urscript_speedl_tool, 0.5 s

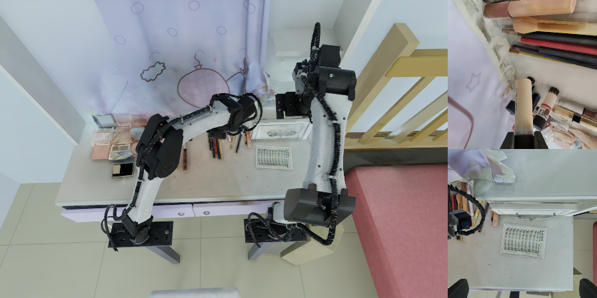R 215 534 461, -3 88 48, 100 0 5, 94. L -48 723 547, -43 75 50, -11 51 -85, 17. Camera 835, 1 85 52, 100 -1 0

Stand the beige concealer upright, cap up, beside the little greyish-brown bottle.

speedl(in_tool([0.000, 0.000, 0.000, 0.00, 0.00, 0.00]), a=5) # right
rq_move(0) # right
speedl(in_tool([-0.025, 0.006, 0.038, -0.16, 0.02, 0.66]), a=5) # left
rq_move(219) # left
